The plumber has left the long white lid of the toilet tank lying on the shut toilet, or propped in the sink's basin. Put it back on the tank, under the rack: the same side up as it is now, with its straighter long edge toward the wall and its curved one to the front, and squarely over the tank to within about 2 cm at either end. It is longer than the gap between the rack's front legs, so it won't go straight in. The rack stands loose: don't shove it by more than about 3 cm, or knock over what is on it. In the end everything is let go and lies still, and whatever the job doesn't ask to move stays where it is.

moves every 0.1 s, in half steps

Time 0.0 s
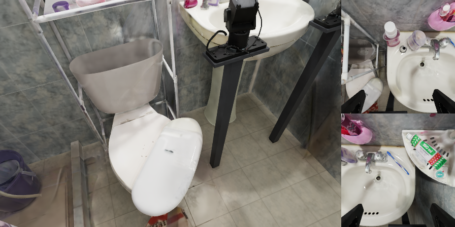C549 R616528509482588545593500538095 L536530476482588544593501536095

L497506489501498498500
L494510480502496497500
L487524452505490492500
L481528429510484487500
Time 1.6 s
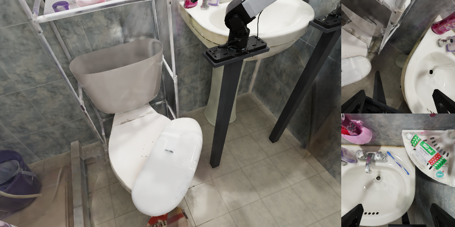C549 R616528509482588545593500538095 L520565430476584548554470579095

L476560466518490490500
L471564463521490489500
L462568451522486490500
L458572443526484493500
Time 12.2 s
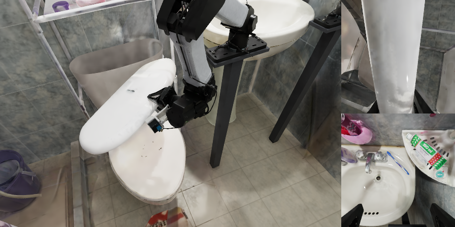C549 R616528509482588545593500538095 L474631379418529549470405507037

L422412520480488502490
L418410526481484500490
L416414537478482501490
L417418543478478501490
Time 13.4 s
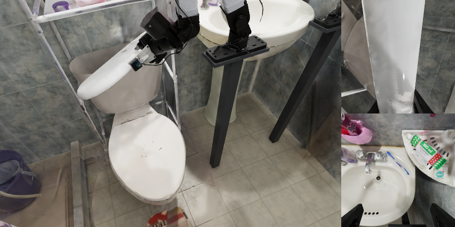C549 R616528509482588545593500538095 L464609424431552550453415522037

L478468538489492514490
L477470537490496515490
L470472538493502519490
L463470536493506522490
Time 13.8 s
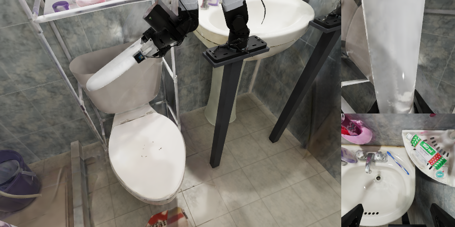C549 R616528509482588545593500538095 L468610434438556555451418528037

L450470530497510527490
L442472525499516528490
L435480518501520529490
L434484515503524530490
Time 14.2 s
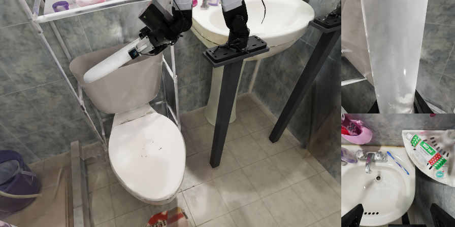C549 R616528509482588545593500538095 L465610439443553562457416532036

L434490511505526529490
L436494507508526529490
L431496504510528530490
L425496503512526533490
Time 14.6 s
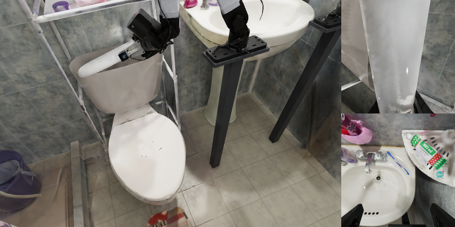C549 R616528509482588545593500538095 L459613442451547573465412533036

L421500502513526532490
L422502503513524532490
L424504505513522532490
L430504510514524530490
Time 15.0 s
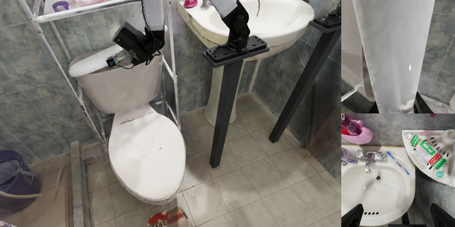C549 R616528509482588545593500538095 L450616441457538582472408529036

L437508515513522529490
L437510510511518528490
L444508503506510528490
L449504499503504525490
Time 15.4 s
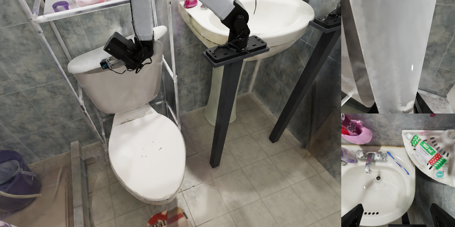C549 R616528509482588545593500538095 L446619444466530589477405524036

L457500494499500525490
L460498492497496524490
L463496491495494523490
L464496489495494523490
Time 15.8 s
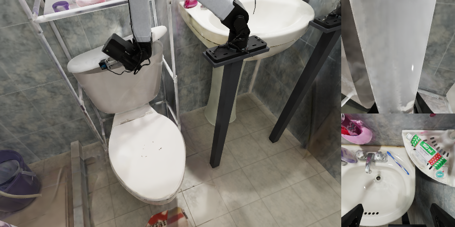C549 R616528509482588545593500538095 L445619445468529590478405523036

L464496489495494523490
L464496489495494523490
L466496491495494523490
L468494492495494523490
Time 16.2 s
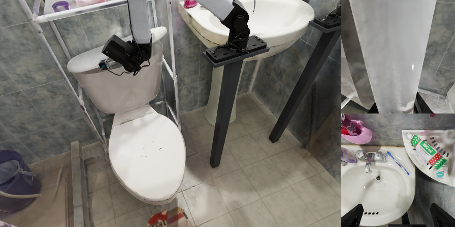C549 R616528509482588545593500538095 L444620445468528591480405522036

L469490493495494520490
L469486493495492520490
L471484494494494517490
L473484495494494517490
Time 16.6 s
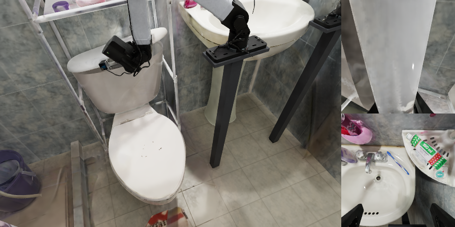C549 R616528509482588545593500538095 L444620445468527591481404522036

L472484492496494518490
L472484492497494517490
L475484491495494516490
L475484491495494516490
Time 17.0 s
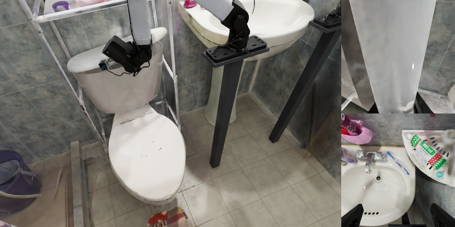C549 R616528509482588545593500538095 L444620446468527591481404522036

L475486491495494516490
L475486491495494516490
L475486491495494516490
L475486491495494516490
L475486491495494516490
L475486491495494516490
L475486491495494516490
L476486490495494516490
L478482491495494516490
L479480492495494516490
L481472493497498517490
L484462492497500517490
L484462492499504516490
L485460490504508517490
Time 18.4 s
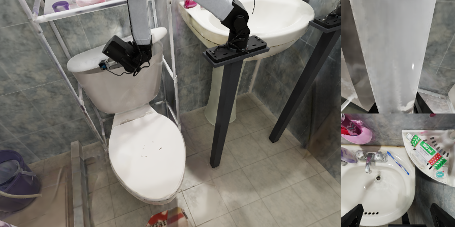C549 R616528509482588545593500538095 L444620446468527591481404522036

L485460490506512518490
L485462490507514516490
L486466492507512516490
L505476496507514507490
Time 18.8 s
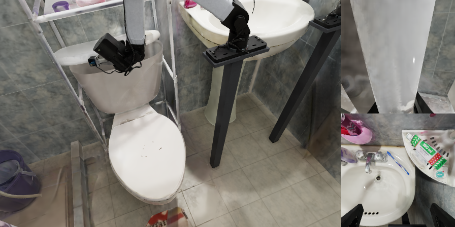C549 R616528509482588545593500538095 L435616442464524590495403524036

L541496509511516490490
L553504517513518480490
L555504518514518478490
L554504519514518478490
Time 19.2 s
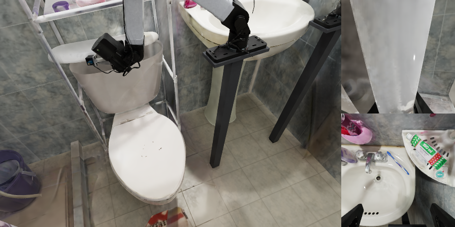C549 R616528509482588545593500538095 L435616442463524590498403525036

L554504519514518478490
L549502516513516480490
L538498512511512483490
L524494508508510491490
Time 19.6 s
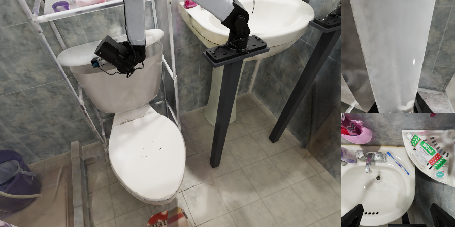C549 R616528509482588545593500538095 L440617443469523592491403521036

L513492506505506496490
L505490503
L499492502
L497492501
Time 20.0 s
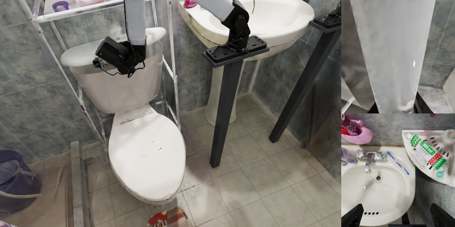C549 R616528509482588545593500538095 L441617443472522593489403520036

L496494500
L497496501
hold
hold
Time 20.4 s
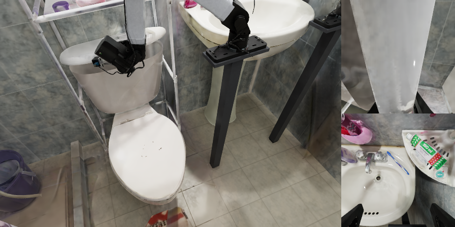C549 R616528509482588545593500538095 L441616443472522593490402520036

hold
L499502502
L496504502
L493508507
L490510513
L487516518
L481522519
L477530518
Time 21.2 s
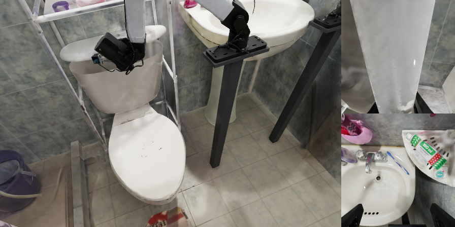C549 R616528509482588545593500538095 L440614447473520594493402519036

L476540516497496498490
L480550513495494497490
L483554513494494494490
L485556509496494495490
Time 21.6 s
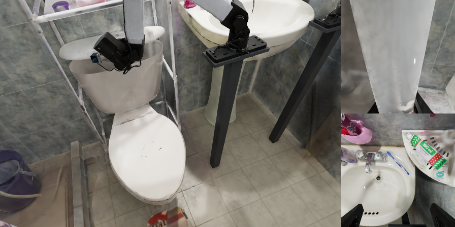C549 R616528509482588545593500538095 L438617449474521594494402520036

L487558506496492495490
L491560504498494496490
L493558503498494496490
L493552503498496496490
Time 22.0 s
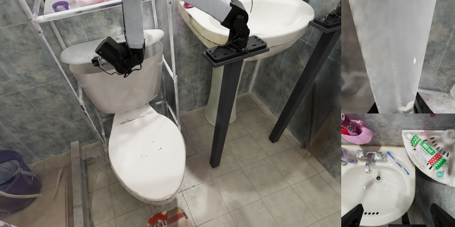C549 R616528509482588545593500538095 L438621450473521594493402520036

L493544503498496496490
L493536503498496496514
L493534503497496498507
L493534503497496498506
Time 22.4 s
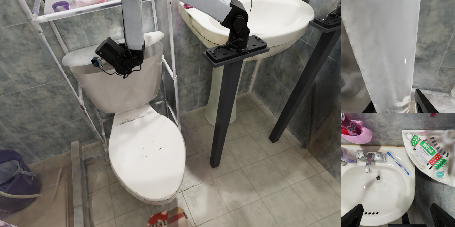C549 R616528509482588545593500538095 L437621450473521594494402520044

L497538501497494493500
L499540497497494493500
L499536497497494493500
L499526497497494493500
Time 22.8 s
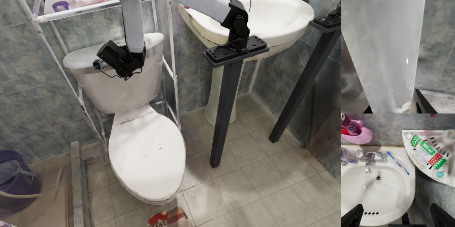C549 R616528509482588545593500538095 L437625450473521594493402520043

L498510499495496497500
L497498501494498501500
L496496502490500501508
L499494502488500500508
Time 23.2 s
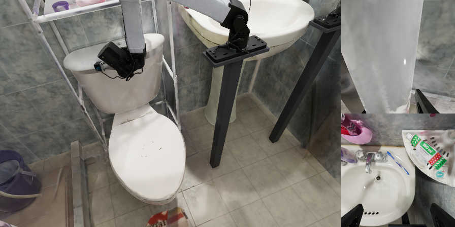C549 R616528509482588545593500538095 L437627450471524593491403522045

L498492503485502498513
L496484502484502499508
L492478502483502501511
L493478500481502500507
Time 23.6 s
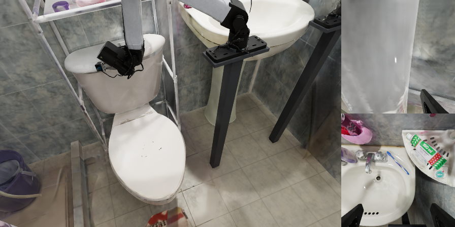C549 R616528509482588545593500538095 L438629451473532591488405530062

L493480496479502499510
L494482491479500499507
L497484486478500498509
L501488484477500495506
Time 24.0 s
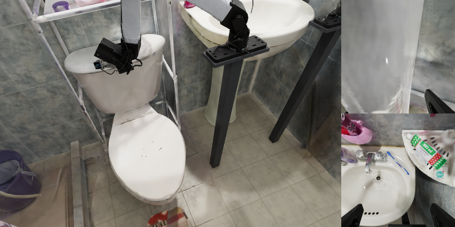C549 R616528509482588545593500538095 L438629451474540588487408538073

L503488476477500495509
L506486471477502495506
L508492468483502497500
L511498464488500497500
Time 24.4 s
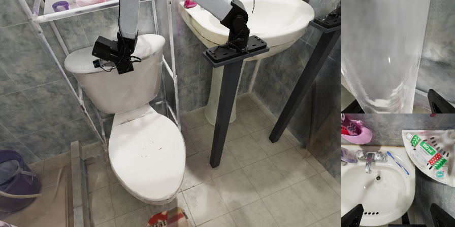C549 R616528509482588545593500538095 L438630449476548584487412546081

L513498461492500497500
L514496455493498496500
L516488451494498494500
L517480450496498495500
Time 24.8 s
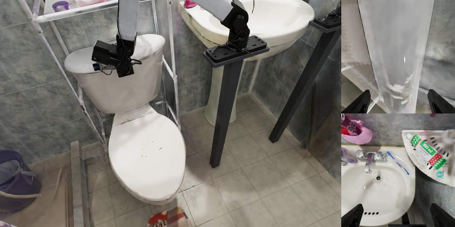C549 R616528509482588545593500538095 L439631443475550583486413548081

L522466445
L527456441
L536450431
L545450427
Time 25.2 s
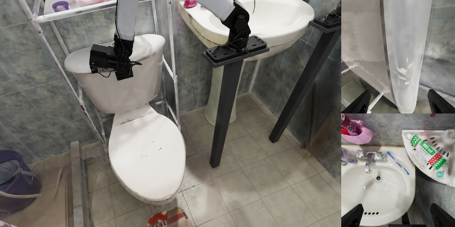C549 R616528509482588545593500538095 L440627433473552581487414550081

L549456436503504495500
L550462451503506495500
L544470478506506494500
L536474494506506494500
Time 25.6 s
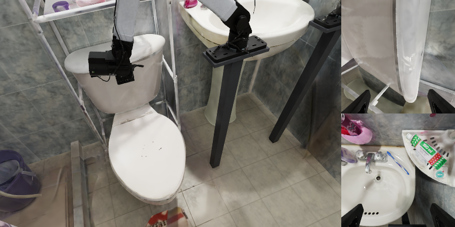C549 R616528509482588545593500538095 L443625425472553580487415551081

L528474504506506494500
L524474503508504495500
L520472503508502495500
L515472502507502497500
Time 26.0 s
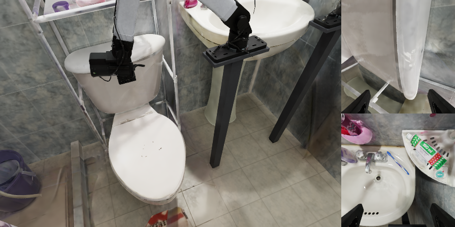C549 R616528509482588545593500538095 L445624425475552581487415551081

L514476504507502497500
L510486504
L511496502
L507502500
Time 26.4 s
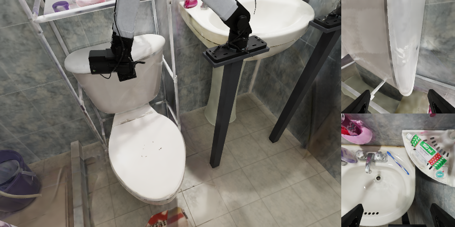C549 R616528509482588545593500538095 L446621426476551583486414549081

L503504499
hold
L497502498
L497502498
L497502498
L497502498
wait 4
L496504502503498502500
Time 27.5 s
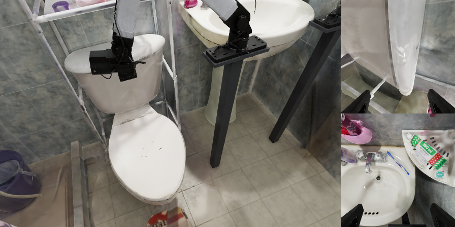C549 R616528509482588545593500538095 L446621426476550583486414549081

L494506506507498504500
L492512514516496505494
L493520522523494505494
L495528530528492504492
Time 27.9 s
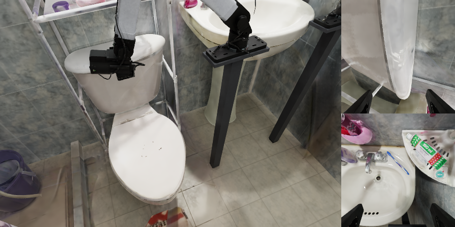C549 R616528509482588545593500538095 L444621427471544585489410543075

L496532533529494502495
L492526532528494504493
L485518535526496507495
L486514538524496508494
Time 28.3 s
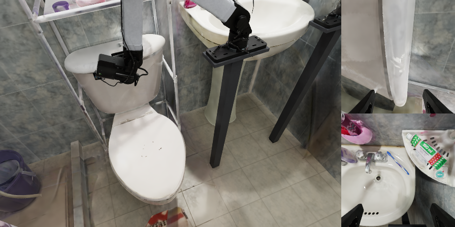C549 R616528509482588545593500538095 L442624430467533588489405531067

L488516538522498507500
L488516538519498507493
L487514539517498506495
L488514542516498505500
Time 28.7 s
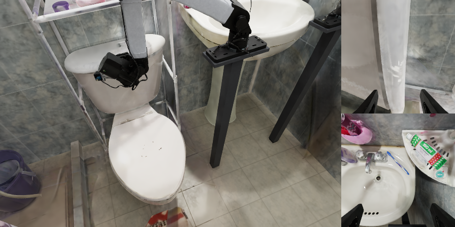C549 R616528509482588545593500538095 L440626435464524590491403522060

L488514546514498504500
L487512544511498505500
L482510541508496505500
L481506531503496507500
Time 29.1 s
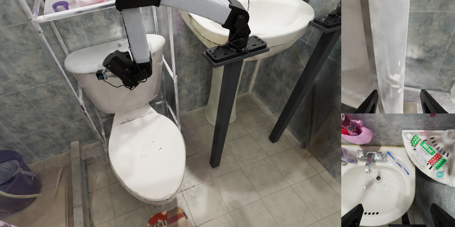C549 R616528509482588545593500538095 L439628441465518592492402516060

L482506522501494506500
L488518511498494503481
L491528506498496503481
L493530503498496503471
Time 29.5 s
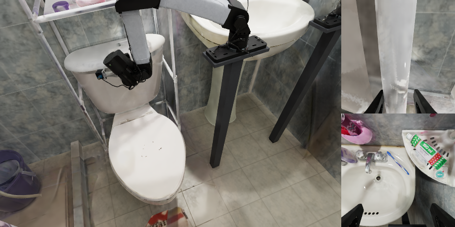C549 R616528509482588545593500538095 L438628442464517592492402515041

L493530503498496503481
L495522504497496505489
L495520504497496505495
L494520501498496503495
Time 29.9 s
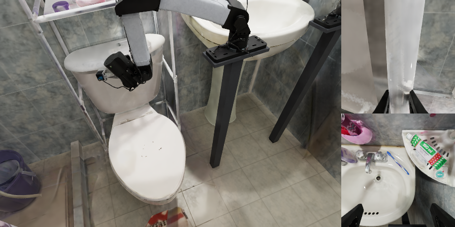C549 R616528509482588545593500538095 L438630442464517592492401515027

L495520497498496503500
L494520494498496503506
L494518491496496502500
L495518492496496502500
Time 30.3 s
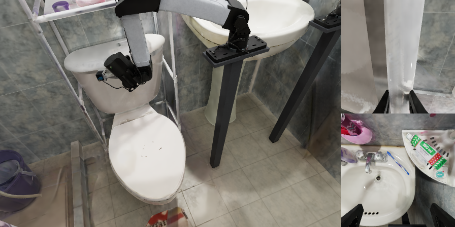C549 R616528509482588545593500538095 L438630442465516592493401514027

L496520491
L496518491
L498518492
L498520499497496501516
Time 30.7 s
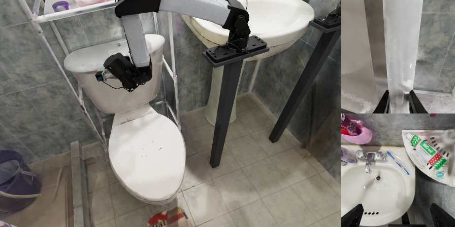C549 R616528509482588545593500538095 L438630442464516592493401515027

L498522503497496501516
L498514503497496501526
L497508505497496501516
L500506500497496501511
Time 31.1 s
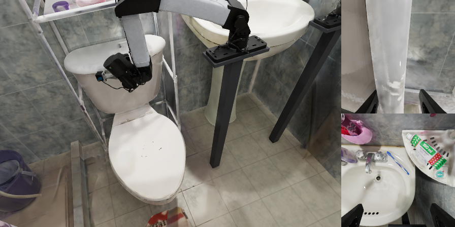C549 R616528509482588545593500538095 L438630442464516592493401515057

L500504496
L503504488
L505502484
L506498475493496500507
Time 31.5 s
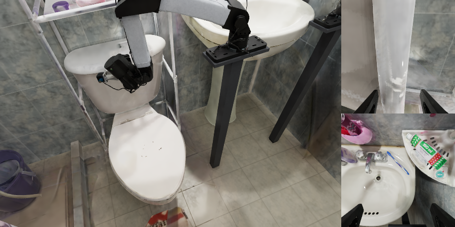C549 R616528509482588545593500538095 L439631440464517592492402515061

L509494470493498500507
L509486470490500501507
L506482471487500501500
L510482473484502499505
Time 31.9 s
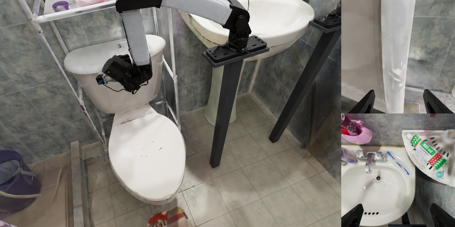C549 R616528509482588545593500538095 L440629435463521590490402519069

L514486473482502498500
L518488471478502493506
L523492467475500491500
L525492464470500488505
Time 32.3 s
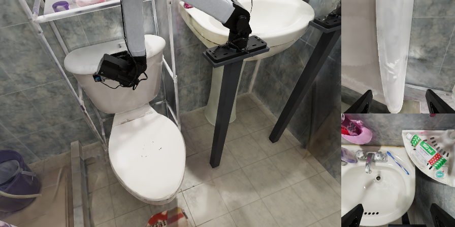C549 R616528509482588545593500538095 L440625431464527589490404525075

L528494463468500487500
L526498469471500486500
L524502477473502486500
L518508486480502490500
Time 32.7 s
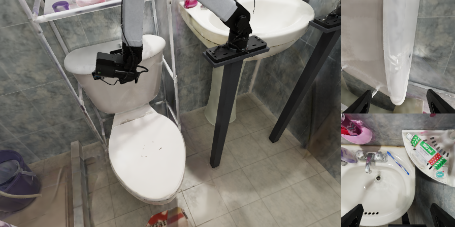C549 R616528509482588545593500538095 L443623426466540585485408537078

L511510493485502493500
L503506495489500498500
L497502493491500499500
L494500494492500502500
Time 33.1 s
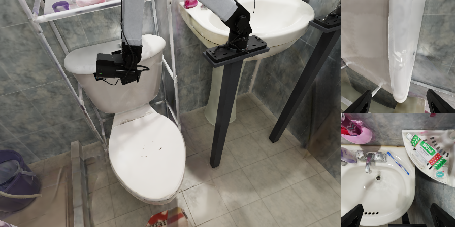C549 R616528509482588545593500538095 L445624425467543584483410540078

L494498494493500503500
L493496496493500503500
L493494496
L494496499
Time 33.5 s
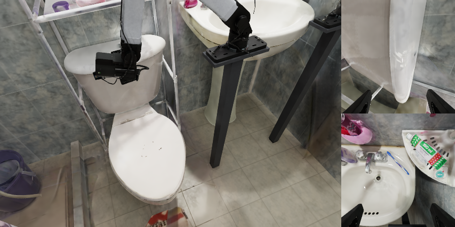C549 R616528509482588545593500538095 L444623425467545583484411542078

hold
hold
hold
hold
